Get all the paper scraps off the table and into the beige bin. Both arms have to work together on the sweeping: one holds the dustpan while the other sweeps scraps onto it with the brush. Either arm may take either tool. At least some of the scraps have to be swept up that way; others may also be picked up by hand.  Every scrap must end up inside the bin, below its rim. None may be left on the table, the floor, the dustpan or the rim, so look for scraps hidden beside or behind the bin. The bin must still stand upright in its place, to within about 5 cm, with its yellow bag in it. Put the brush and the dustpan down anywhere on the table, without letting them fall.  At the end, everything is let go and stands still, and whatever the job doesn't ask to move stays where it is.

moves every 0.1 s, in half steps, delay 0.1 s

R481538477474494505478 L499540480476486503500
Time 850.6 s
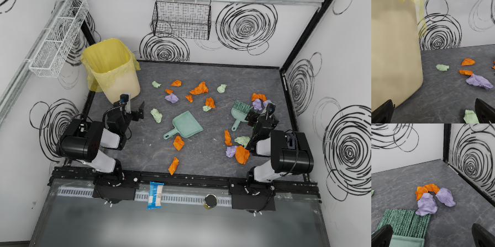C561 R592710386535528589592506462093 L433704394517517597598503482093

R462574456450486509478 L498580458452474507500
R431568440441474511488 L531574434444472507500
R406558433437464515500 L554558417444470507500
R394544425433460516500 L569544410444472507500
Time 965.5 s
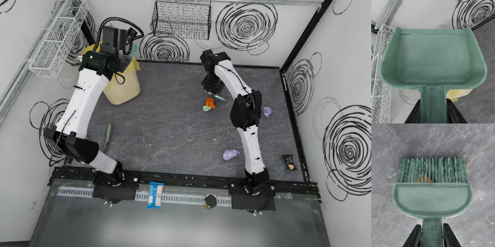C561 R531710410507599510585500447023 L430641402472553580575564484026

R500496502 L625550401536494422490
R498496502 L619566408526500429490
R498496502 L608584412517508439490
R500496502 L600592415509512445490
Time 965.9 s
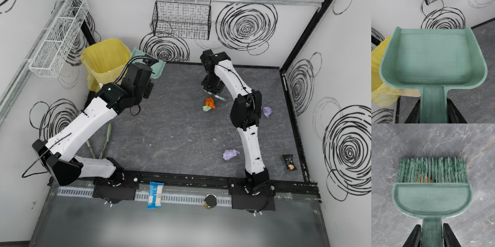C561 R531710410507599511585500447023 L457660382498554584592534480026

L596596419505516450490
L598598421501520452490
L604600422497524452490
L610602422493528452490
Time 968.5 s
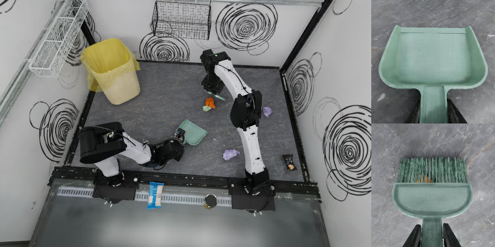C561 R531710411507599511585500447023 L492732349544565563583497445026

L494504500
hold
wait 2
R489496479490502505490
R478492457481502511490 L498504500498500502490
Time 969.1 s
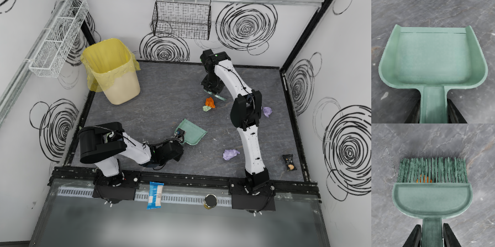C561 R531710411507599511585500447023 L492733349543565563584498445026

R455486436475502519490
R434490419469502524490
R423492402469500522490 L500504498496500502490
R422490390471500520490 L500504498
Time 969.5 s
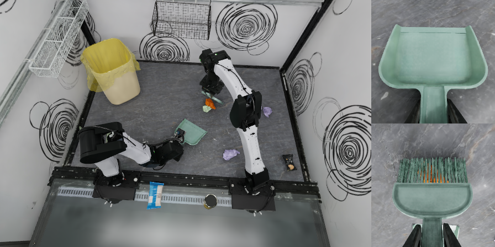C561 R525707405499600504584502446023 L492733349543565563584498445026

R432490387471502516490 L500504498
R443496397473504513490 L500504498
R447502407473504511490 L500504498496500504490
R451510404472504509490 L500504498
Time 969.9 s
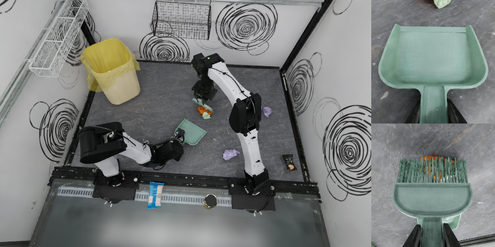C561 R515704391491599494585504447023 L492733349542565563584498445026

R453508404470502510490
R453504402470502510490
R453496412472504509490 L498502498496502500490
R456492418474506509490 L500502500
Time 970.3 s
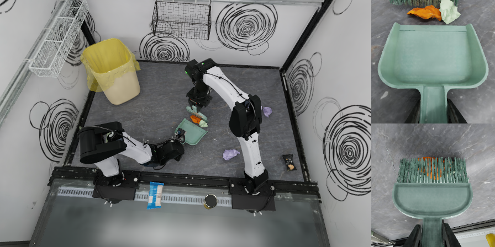C561 R508703379487598486585504447023 L492733349541566562584499446026

R457490414478504505490
R461490406480500501490
R474496423484500499490
R487502449486502497490 L502496500
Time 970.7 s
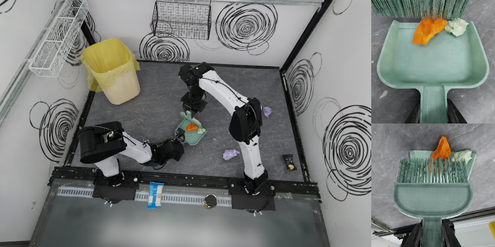C561 R501700369483597482585505448023 L491734349541568561584498446026

R509510476491506490490 L502496500
R522518491493506486490 L502496500
R530506504509506478490 L500496502502500502490
R537494516522504469490 L496498502
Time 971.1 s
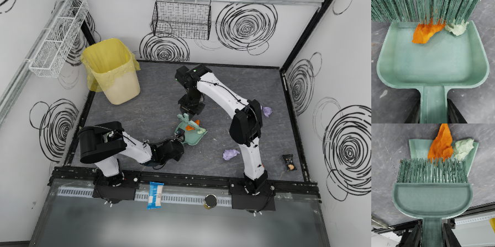C561 R499699367485597483585504447023 L491734349541568561584498445026

R535480524532504466490 L494482500506498504490
R532466528538502468490 L490468501512498501490
R525470523533502474490 L496436498520498495490
R525480515523502477490 L504408500525500487490
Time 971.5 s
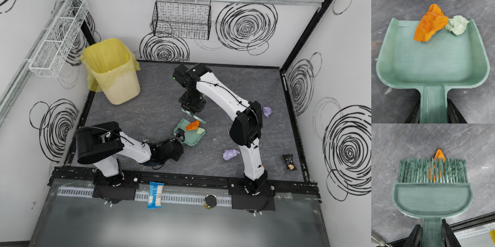C561 R502695371495600499585504447023 L489733348539569561584501445026

R522494509511504483490 L512402503525498479490
R518504503501502488490 L515408511523496475490
R512508499498502492490 L509440512517494481490
R510508497498502492490 L509460510513494485490
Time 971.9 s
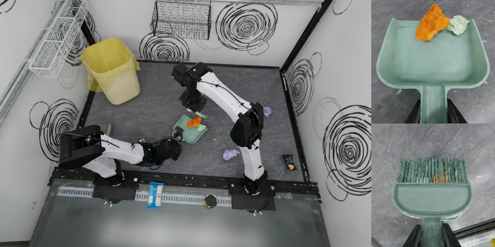C561 R504692373500600507585504447023 L490723348543563564583501444026

R510508497498502494490 L511468509511494487490
R510510497498502494490 L513468509511494485490
R508510498498502494490 L515468509511494485490
R506510496496500494490 L517466509511496483490
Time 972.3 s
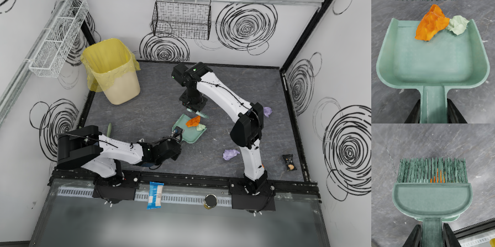C561 R505692373500600507585503447023 L489722348542563565583503444026

R506508496 L517468509509496483490
R504508498 L515470509507496484490
R500508500 L512476507505498486490
R498508502 L510484503503498490490
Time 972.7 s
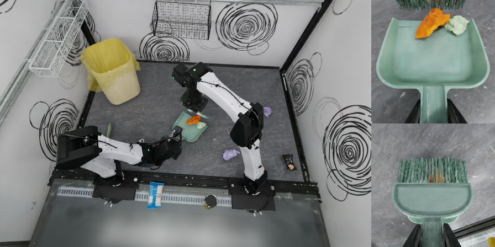C561 R506692372502600506584501447023 L490719349544558568584501445026

R498508502 L506494502
R498508502
R496508502
R496506502 L498504498
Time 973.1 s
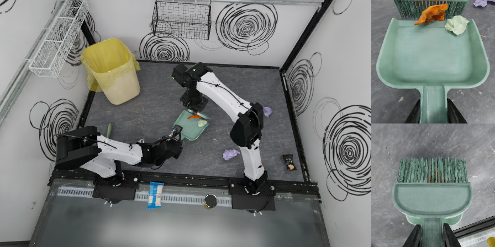C561 R506693372503600505584501447023 L491718349545556569584499446026

L498506498
L498504498
L498504498
L498504498
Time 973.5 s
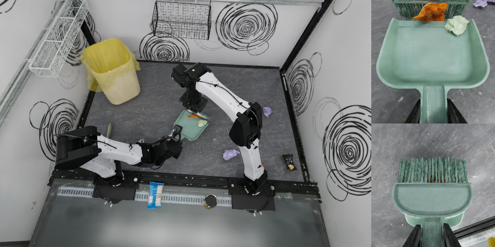C561 R505694373503600505584500447023 L491718349545556569584499446026

L498504498
L498504498
L498504498
L500504498
L498504498
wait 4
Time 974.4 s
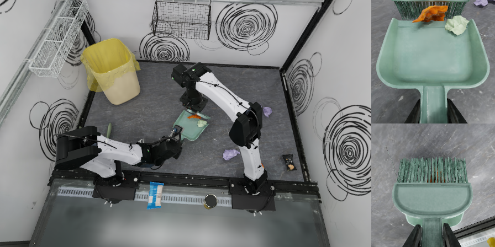C561 R505694373503600505584500447023 L491718349545557569584499446026

hold
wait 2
R500498500 L510494505504502494490
R502498498 L521486511507502488490
R502498498 L523492519511502485490
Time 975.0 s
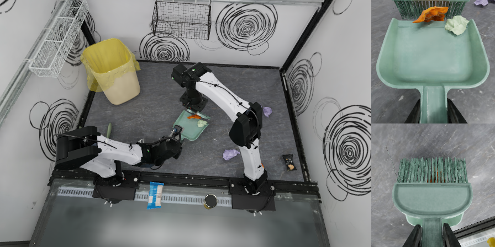C561 R505694373503600505584500447023 L491718349545556569584499446026

R502498496502500498490 L521498527515500485490
R502494496 L520506529515500487490
R502490496 L518504531515498487490
R500488496 L522502533515498485490
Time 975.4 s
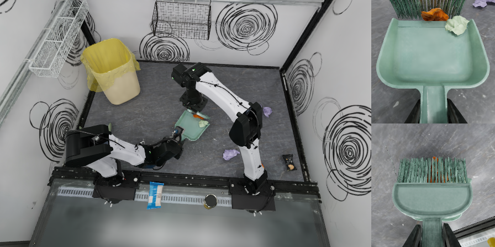C561 R505693373503600505584501447023 L493722350547553571583499445026

R500488496 L522502531515500485490
R500492496 L518510529513500489490
R500496496502500496490 L515516525512502493490
R500500496 L526504531510504491490
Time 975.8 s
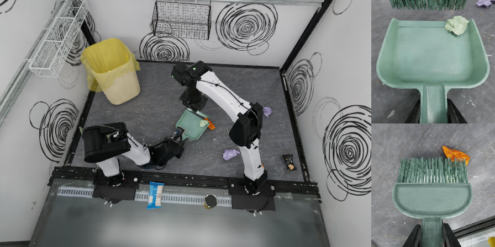C561 R505691373502600507584502447023 L494727354547550573584501445026

R500506496 L534494536507506490490
R502508496 L542482544505504488490
R502510498 L551476549507504488490
R504512496 L550478545507504488490
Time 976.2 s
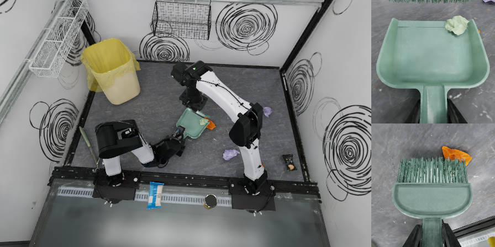C561 R505691373502600507585502447023 L495730358546549574584502446026

R506514494 L542484540505504490490
R506514494 L532486528504504492490
R504510496 L527484521504504492490
R506504502504498496490 L525482513506504492490
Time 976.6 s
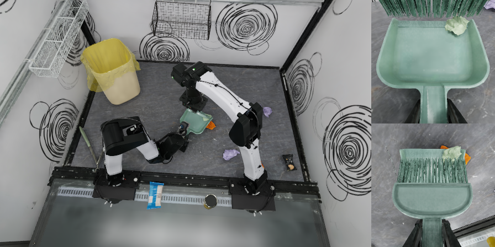C561 R505692372503600506585501447023 L499730363547548575584501446026

R508504506508498494490 L520486509504504494490
R508490496517484487490 L520486509504504494490
R507474486527472483490 L520484509504504492490
R509462480531464482490 L520484509504504492490
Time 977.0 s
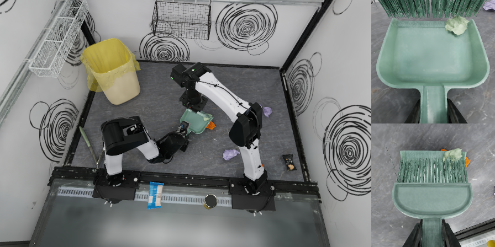C561 R505693373506599509586499449023 L499730363547547574584501446026

R517450485533462488490 L516486507504504494490
R552460539528478493490 L510490505504502496490
R581480586524490493490 L506494502
R592498619518500493490
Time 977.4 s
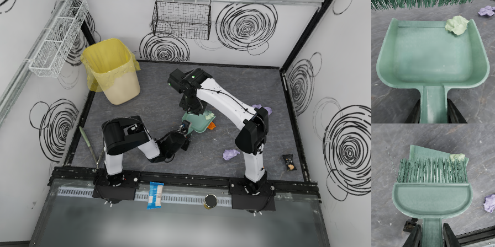C561 R507688371508597521593500464023 L501728364549545574583500445026

R599510625514504491490
R565508593510500493490
R534512566508496496490
R508508540506494498490
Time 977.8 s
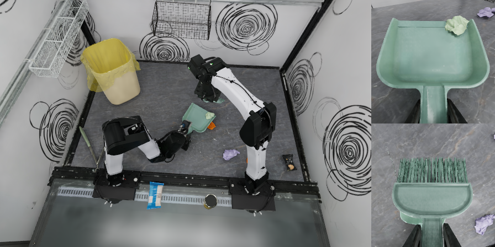C561 R523689388511596524591500459023 L502728364550544575583499445026

R497502524506494498490
R497498516506496500490
R497498514506498500490
R499500512
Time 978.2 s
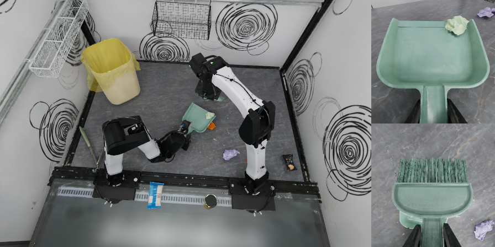C561 R523690390511596525592500462023 L502728364550544575583499445026

R499500510
R499500510
R500500508
R502502504
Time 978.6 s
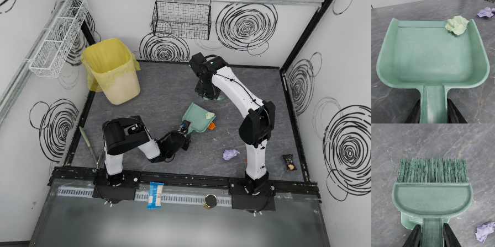C561 R522689391510596527593501462023 L502728364550544575583499445026

hold
hold
hold
R502504498
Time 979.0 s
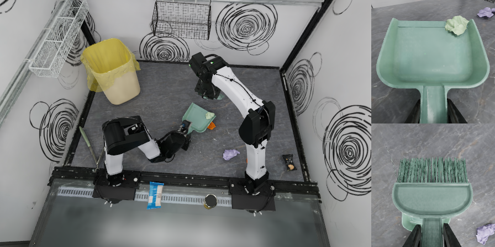C561 R522689392511595528593501462023 L502728364550544575583499445026

R500504498
R509510480490514503490 L491520476487528515490
R518514463482528507490 L483540449476556529490
R533520446469554518490 L455528444466580536490
R547520433459576528490 L433506445462594536490
R545510440454590540490 L438472465468596530490
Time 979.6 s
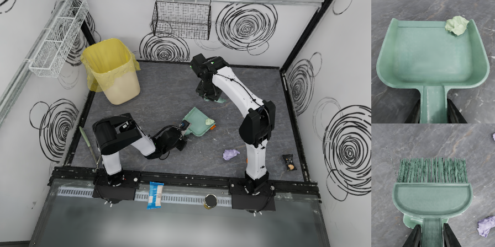C561 R526692388511598518584501446023 L496729364559558556568501427026

R535500444454596548490 L452458470473600525490
R522484457461594556490 L489460487483592521490
R514476463467592562490 L510458497491582517490
R512480465477578559490 L517506481489564517490
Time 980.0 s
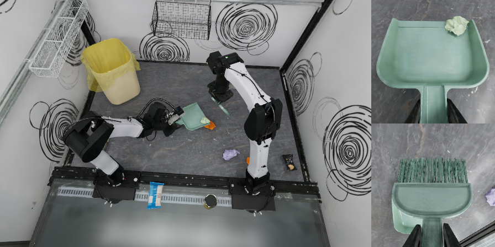C561 R534694386497600501555503417023 L490719372566566536545504411026

R510482469487566555490 L514556463485546521490
R498506468490544541490 L503582448481530517490
R486532469491528528490 L499572450482520509490
R481536477493514518490 L502544460488516501490
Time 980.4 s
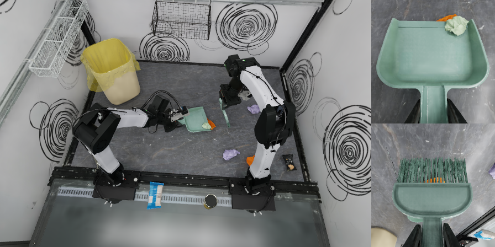C561 R540698381477597496524501403023 L491726373564574522527505404026

R481526485497506514490 L504536464490512495490
R480506495503504512490 L504534466490512495490
R483500491503502510490 L500538464488510497490
R485498487499502510490 L496536460486508499490
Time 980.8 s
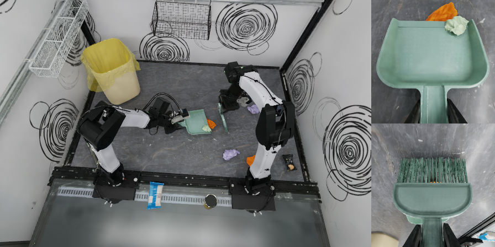C561 R539704380476597495522501402023 L492728373566572521525505403026

R485494483498500508490 L492536458484508501490
R485488483498500508490 L490534456484508503490
R487486483498500508490 L490532456482508503490
R487486481496500508490 L488532457482508505490
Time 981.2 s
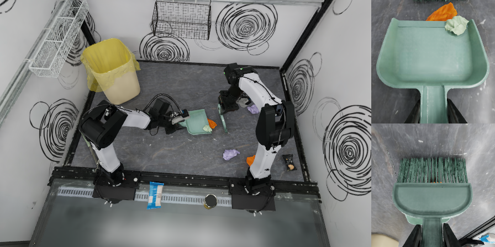C561 R539706381476597496522501402023 L493729373567571522525506403026

R487486479496500508490 L488530457482508505490
R487486479496500508490 L488530457482508505490
R487486479496500508490 L488530459482506505490
R487488483496500508490 L488526467486504505490
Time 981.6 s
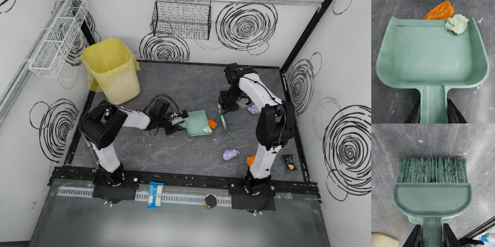C561 R539706380475597496522502402023 L493730372567571520524504403026

R489488487496500506490 L491518474488504505490
R493490490 L493512482492502504490
R498494492 L497506490
R500496498 L500504496
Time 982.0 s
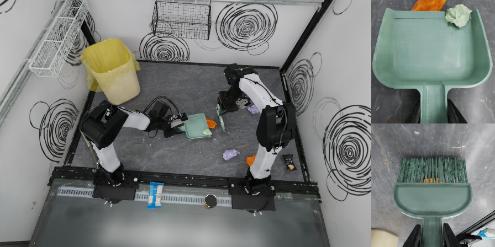C561 R537705379472596495522501402023 L491732369567573515522500402026

hold
hold
R500498504
R500498504
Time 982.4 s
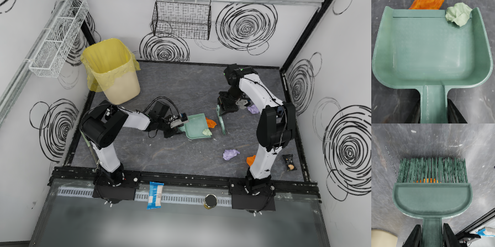C561 R537704378472596493522500402023 L491733368566574514522499402026

R500498504
R500498504
R500498504
R500498504
R500498504 L483496489494500508490
R500498504 L469494476489502517490
R500498504 L448474497493500522490
L433446528505498524490
L442448543511496519490
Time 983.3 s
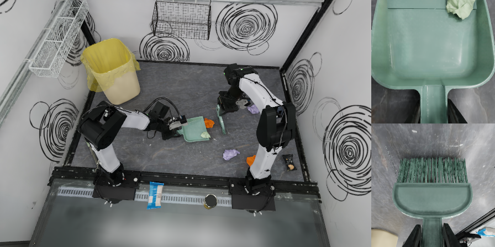C561 R537704378472596494522500402023 L486734363559581506520493402026

L459452556519494511490
L486466547520498501490
L502474538520500495490
L512480537520500493490
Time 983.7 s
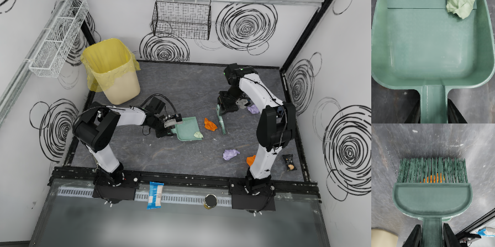C561 R537704378472596494522500402023 L480733365552585506522493403026

L514486535518498491490
L512492535518498491490
L512494531516498491490
L512490529514498493490
